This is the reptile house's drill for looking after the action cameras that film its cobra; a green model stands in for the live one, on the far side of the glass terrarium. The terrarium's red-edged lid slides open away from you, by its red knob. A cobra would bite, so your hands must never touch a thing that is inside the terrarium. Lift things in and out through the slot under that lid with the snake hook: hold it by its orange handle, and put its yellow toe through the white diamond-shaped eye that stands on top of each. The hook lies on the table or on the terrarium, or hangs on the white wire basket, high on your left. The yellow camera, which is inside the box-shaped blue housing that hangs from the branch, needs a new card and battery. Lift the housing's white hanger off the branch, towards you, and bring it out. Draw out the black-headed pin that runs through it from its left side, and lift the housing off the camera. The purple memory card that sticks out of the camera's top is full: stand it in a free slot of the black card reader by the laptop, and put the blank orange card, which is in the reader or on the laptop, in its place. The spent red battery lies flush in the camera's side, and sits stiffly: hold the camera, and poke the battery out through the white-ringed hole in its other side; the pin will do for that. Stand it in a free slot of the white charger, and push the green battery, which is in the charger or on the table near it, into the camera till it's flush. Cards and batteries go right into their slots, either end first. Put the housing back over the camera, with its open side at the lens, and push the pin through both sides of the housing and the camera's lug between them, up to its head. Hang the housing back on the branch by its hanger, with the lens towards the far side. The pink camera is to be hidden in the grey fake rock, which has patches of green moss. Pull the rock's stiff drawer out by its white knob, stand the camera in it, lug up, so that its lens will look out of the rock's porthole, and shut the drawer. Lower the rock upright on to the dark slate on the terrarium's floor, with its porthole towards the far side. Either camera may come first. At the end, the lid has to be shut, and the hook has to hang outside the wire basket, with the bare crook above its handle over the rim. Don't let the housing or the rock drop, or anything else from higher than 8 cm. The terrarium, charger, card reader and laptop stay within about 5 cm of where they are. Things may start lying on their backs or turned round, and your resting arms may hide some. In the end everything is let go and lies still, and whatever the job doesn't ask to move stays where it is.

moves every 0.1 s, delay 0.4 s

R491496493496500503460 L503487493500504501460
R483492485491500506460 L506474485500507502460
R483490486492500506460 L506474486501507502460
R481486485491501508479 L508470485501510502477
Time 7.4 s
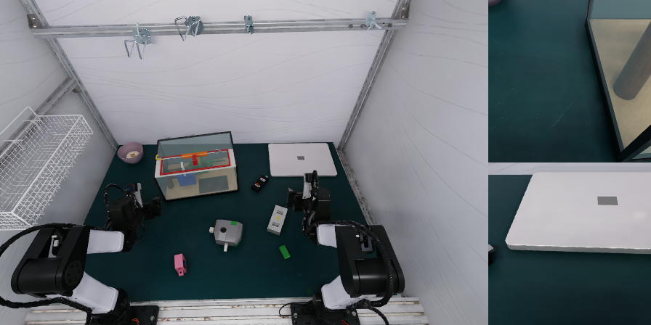C548 R550687388489537592599506509094 L399697383497543590600494507095

R480491483488503508488 L510477482497513503486
R475492478484503509500 L512472479496515504500
R483493484488503507500 L510474486498513503500
R483495481487504506500 L512473491498515503500
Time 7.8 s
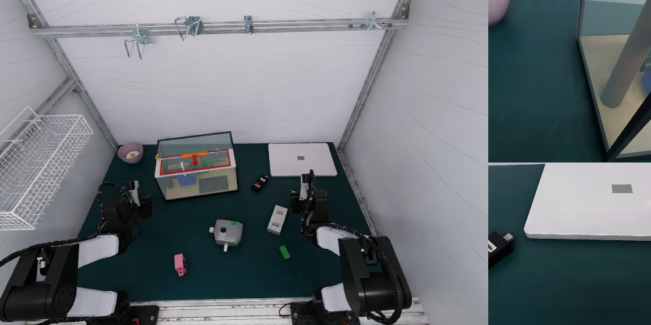C548 R545685384486542590599511510041 L400688381500539592600495503041

R479499475484505506500 L513476492497517503500
R471495471483505506500 L514472491497518504500
R471491471484506505500 L516466492500519504500
R474493470484508503500 L516467493500520504500
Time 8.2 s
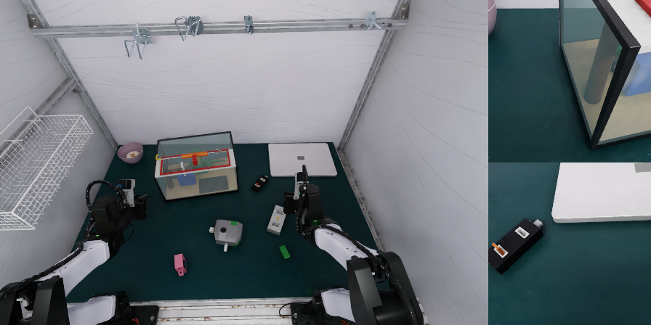C548 R538683379483551584598519509035 L402680376508540591600498492033

R475498467483509502500 L516471493500520504500
R485499474487509501500 L513479494500516503500
R486498475488510499500 L514479495500517503500
R484498474489510497500 L515477497500518503500
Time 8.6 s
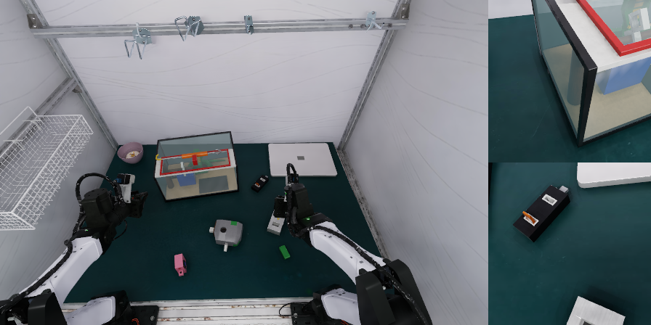C548 R528682373480561577597524506035 L404673374518542589598500480033

R476498471490509496500 L513474500501518503500
R475500470491509495500 L513477500501518503500
R479502471491511493500 L513482499501517503500
R480502471494511492500 L513485499500516503500
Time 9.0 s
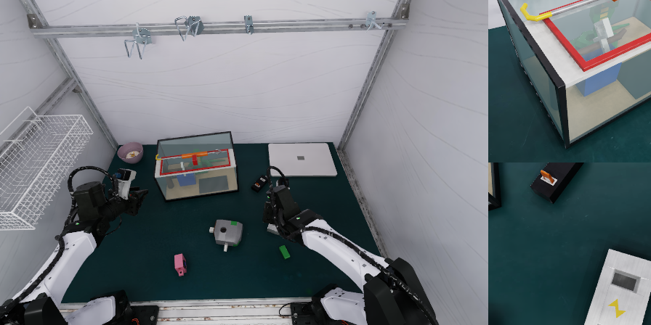C548 R519682364482571568597526499035 L407667373530544585594503466033

R479501472496511491500 L512484500501515502500
R480501471498511491500 L511484501501515502500
R489499480499510492500 L509487500501512501500
R489499481502510492500 L509487500501512501500
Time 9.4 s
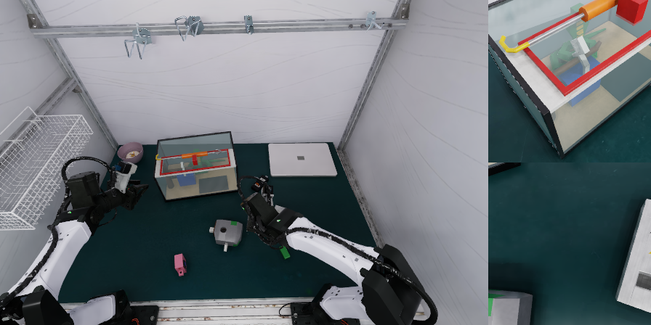C548 R506682354486579560598521494035 L410660374541545579587507451033

R487500479504509491500 L509488500501511501500
R480501476506507491500 L509486502501512501500
R485500480506506492500 L508487502501510501500
R488500483508506493500 L508488502501511501500
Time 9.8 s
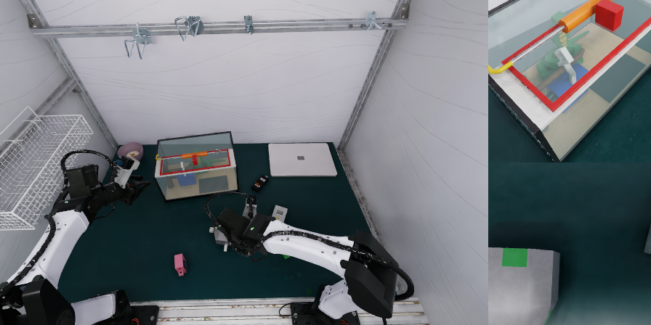C548 R496684344494582557598514490035 L412657375549546574581509441033

R486499483510506493500 L509488502501512501500
R480501480511504492500 L511487504501513501500
R484501483510503493500 L510489502501512500500
R487503485512503493500 L512489504501514500500
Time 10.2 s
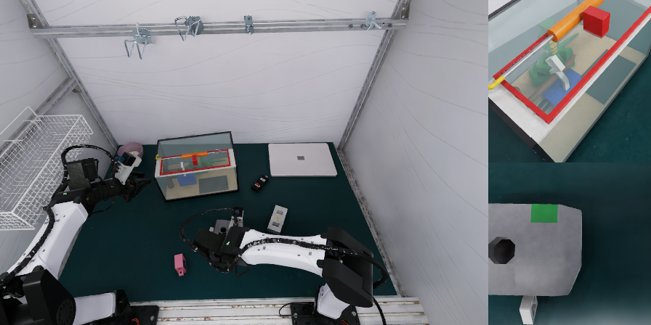C548 R486686336500581559599509488035 L413655377553548570575511435033

R487504485513503494500 L514488506501517501500
R490502490512502494500 L513488506501515500500
R497499495509502495500 L515490506501516501500
R506493503507502496500 L518491506500518501500
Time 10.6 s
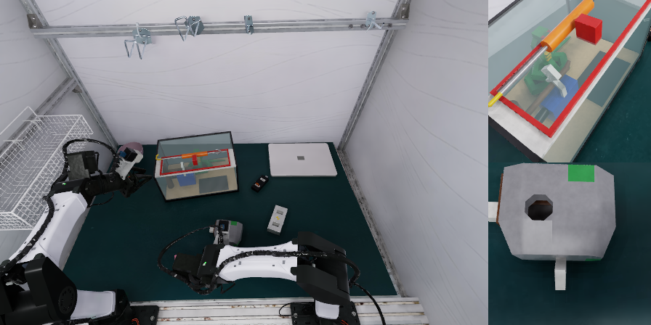C548 R477689328503577564599505489035 L415653379558549565569513429033

R508490506506502497500 L522491516500523502500
R507491506505502497500 L525494522500526502500
R507491505505501496500 L526502523499526502500
R507491505504501496500 L525507518498523501500
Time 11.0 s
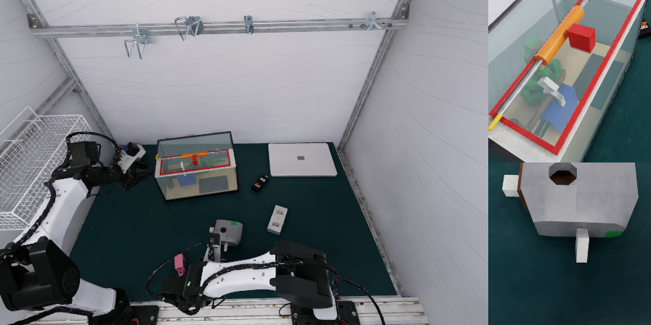C548 R472693322505573568599504489035 L416651383564550558560515421033

R507492505504501496500 L522508512498520501500
R507492505504501496500 L518504506498516499500
R507492505504501496500 L515502503498513498500
R507492505504501496500 L513502501498510497500
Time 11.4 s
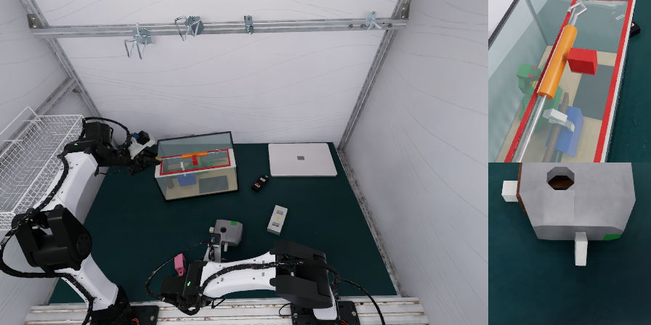C548 R472692323505572569599504488035 L421650395572554545541519411033

R507492505504501496500 L512503501497508497500
R507492505504501496500 L512503501497507497500
R506493504504501497500 L511502501497507497500
R504495503503501497500 L511501501497506496500
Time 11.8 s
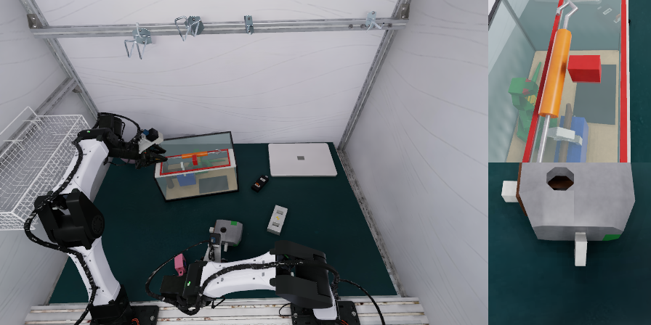C548 R472692323505572569599504488035 L425653401575556535528521406033

R503497502 L510502501497506496500
R502499501 L510502500497506496500
L510501499497505496500
L509499496497504496500
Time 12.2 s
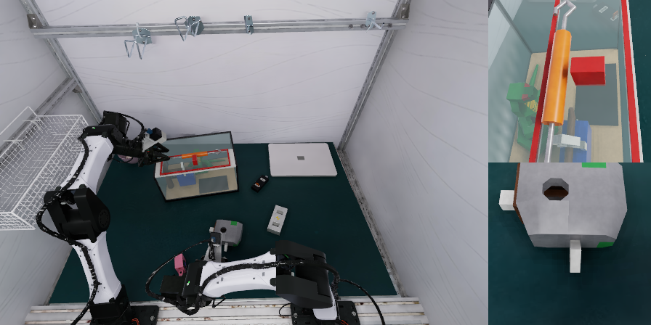C548 R474691324507570571599503488035 L426655403576557531523521405033

L508498494497503496500
L508497494498503496500
L507497494498503496500
L507497495498503496500
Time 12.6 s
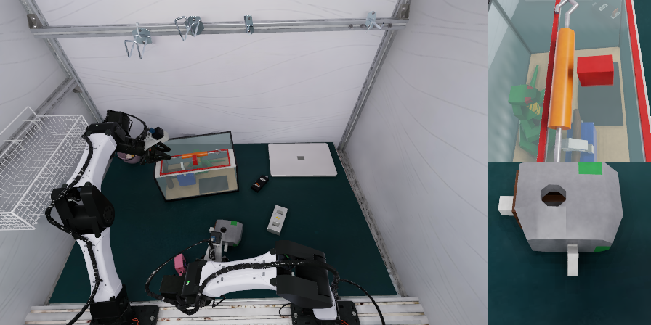C548 R474690324508569572599502487035 L427656406576558529520521404033

L507497495498503496500
L507497495498503495500
L507497495498502495500
L507497495497502495500
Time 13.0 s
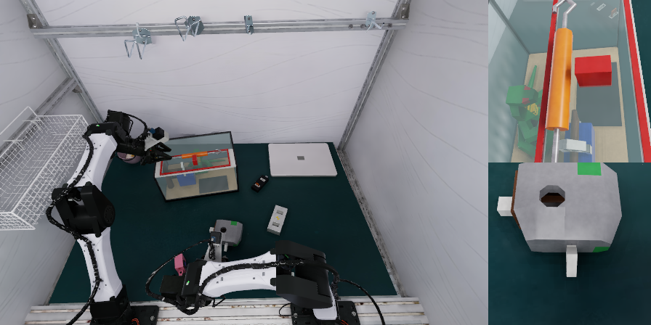C548 R474690324508569572599502487035 L427656405576558528520521404033

L507497495497502495500
L507497495498503496500
L507497495498503496500
L507497495497502495500
R502507508 L515500501497503495500
R504514516 L524503508498503495500
R506521523 L531506514498503495500
R506523525 L533508516497503496500
R500517517500497501500 L524504513498502496500
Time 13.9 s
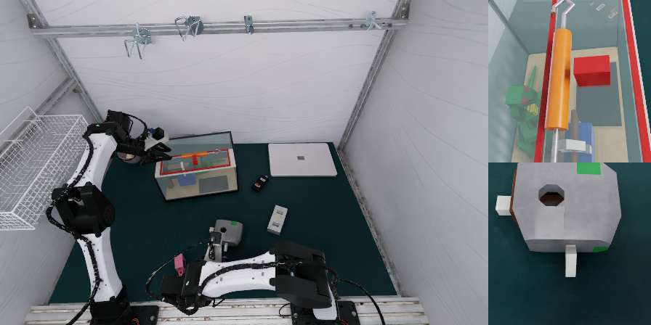C548 R474690324508569572599501487035 L427656405576558528519521404033

R497515515500496502500 L517505511498500497500
R495514513500496502500 L514507507497500497500
R497512512500497502500 L511506506498500497500
R497511511 L510510505497500498500
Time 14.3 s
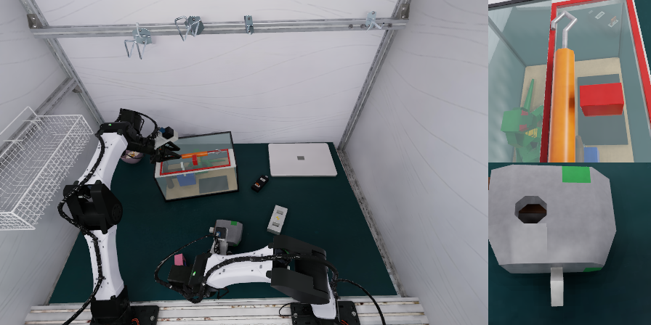C548 R477695330511569572599500484035 L434659409578557526517521404033

R497511509 L510510503498500498500
R497511508 L509512502497500498500
R498509506 L507511500497500498500
R498509506 L506506500
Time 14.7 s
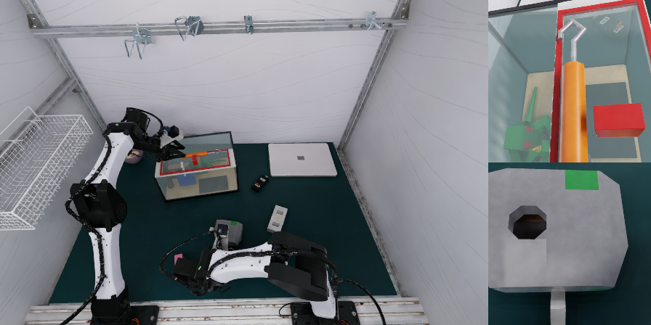C548 R478699334510569572599501486034 L439660412579556526517521404033

R499509506 L506506500
R500510507 L507505499
R500511507 L508504499
R499509504 L507502498
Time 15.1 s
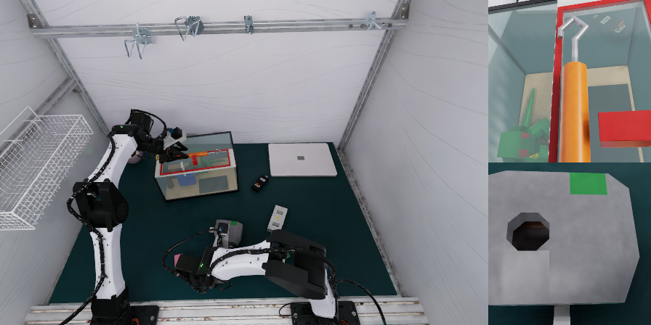C548 R478701337509569572599501486034 L440663413579556525517520403033

R498507502 L506503496
R498505501 L505503495
R499504500 L505503494
R499504500 L505503494497501501500
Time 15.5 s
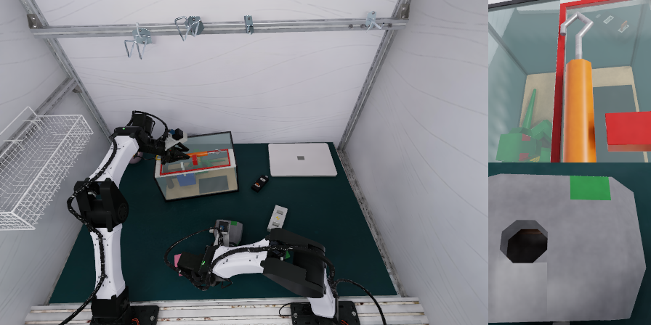C548 R478702339509569572599501486034 L441665414579555526517520404033

R500504500 L504503494497501501500
R500504500 L504503494497501501500
R500504500 L504503494497501501500
R499504500 L504503494497501501500
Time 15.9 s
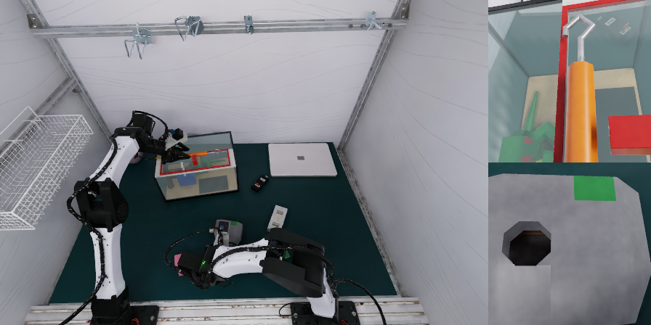C548 R478703339509569572599502487034 L441665414580554526518521404033

R499504500 L505503494497501501500
R499504500 L504503494497501501500
R500504500 L504502495497501501500
R500504500 L503502495497500500500
R500504500 L503502495
R500503500 L502503496
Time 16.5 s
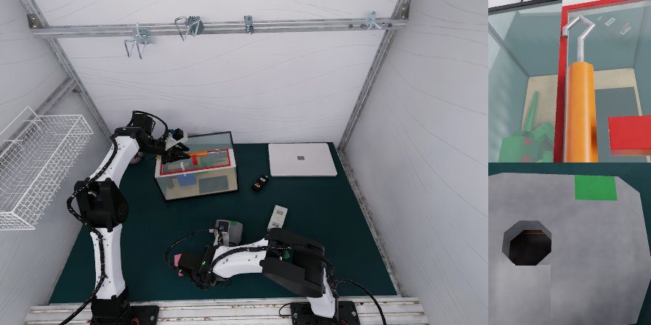C548 R478703339508569572599502487034 L441665414580554526518521404033

R500503500 L502503496
R500503500 L501503496
R499503499 L501503496
R499503499 L502503496
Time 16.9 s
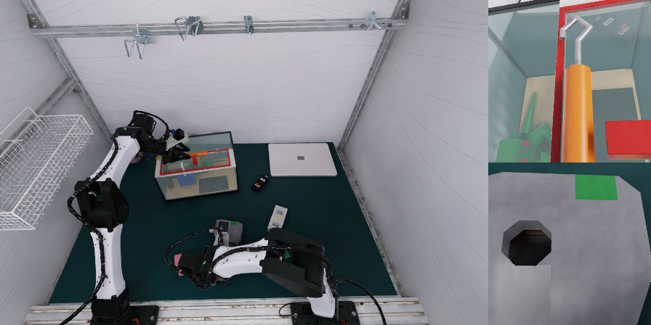C548 R478703339508568572599502487034 L442665414580555526517521404032

R499502499 L502503496
R499502499 L501503496
R499503499 L502503496
R499502499 L502503496
R499502499 L502504494496501500500
R500502499 L503505492495501500500
R500503499 L502505492495501500500
R499502499 L503504493496501500500
R499502499 L502503495497500500500
R499502499 L501502497498500500500
R499502499 L501502497
R499502499 L501503496
R499502499 L502503496
R499502499 L501502496
L501502496
L502502496
L502502496
L501502496
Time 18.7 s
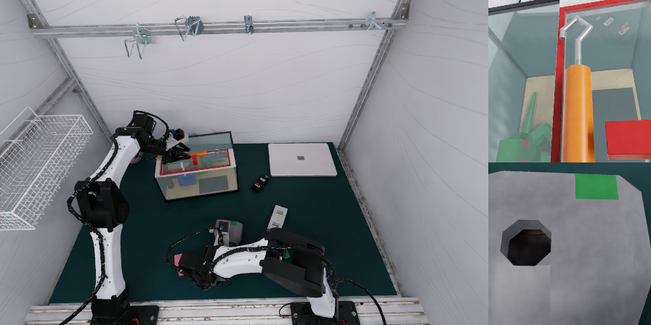C548 R478704339508568572599502487034 L442665414580555526517521404032

L501503496
L502503496
L502503496
L501502496
L501502496
R500500501500500500466 L502503496497500500468
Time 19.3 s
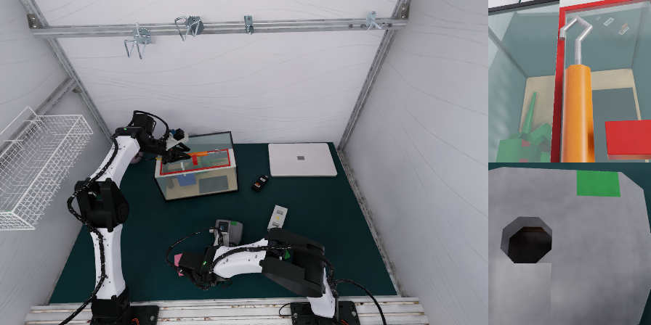C548 R478704339508569572599501488034 L442665414580555526517521404032

R500500500500500500466 L501503496497500500468
R500500500500500500486 L501502497498500500482
R500500500500500500491 L501502497498500500482
R500500500500500500491 L501502497498500500482
R500500500500500500491 L501502497
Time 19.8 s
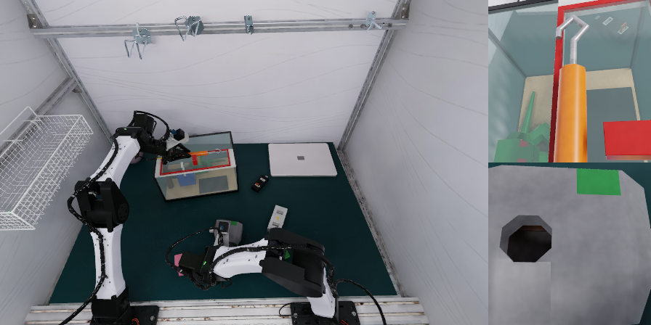C548 R478704339508569572599501488014 L442665414579555526517520404019

R501489499497501501491 L500491496
R501479499494502502491 L500480494
R500474497488503505491 L496474482
R502470496482505508491 L491474472
R502472495486504507491 L491483473
R500474495488503507491 L490478465
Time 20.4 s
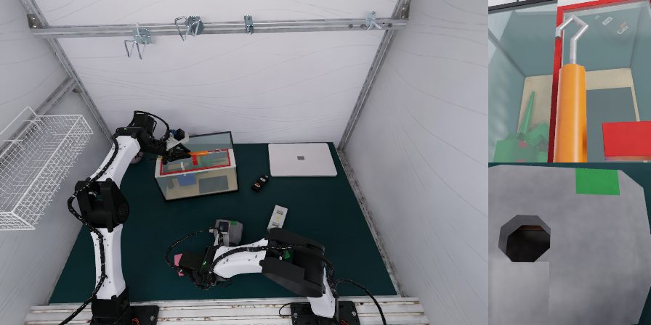C548 R478704339508570571599501488010 L442664413579556525517519403019

R498475494489503508491 L490477452498502496490
R496474495489503509491 L490478443497503495490
R496473496489504510491 L493482433493503494490
R496474495489503509491 L497488424489504492490
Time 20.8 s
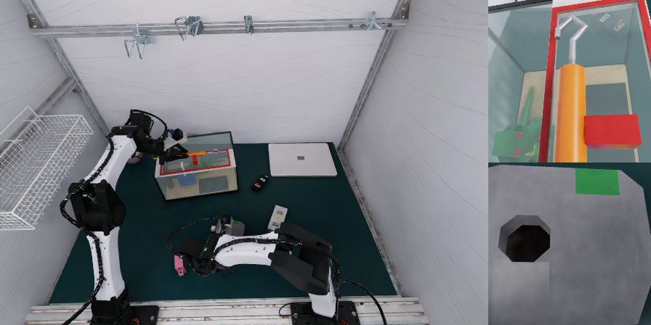C548 R479701339509580559598502483010 L440662411577558528518522404019

R496474495489503509491 L501495417485504491490
R496474495489503510491 L499508422483501491490
R496474495489503510491 L489509447492495493490
R496474494489503510491 L484505460499491494490
